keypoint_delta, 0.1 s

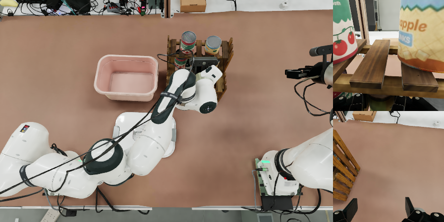R 516 712 423, -11 82 57, 98 0 19, 82. L 148 867 597, -2 37 93, 100 1 2, 42. Camera 1063, -1 94 33, 100 1 0

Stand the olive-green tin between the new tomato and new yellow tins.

R500500500496500499504500501 L501511500462500499542501501
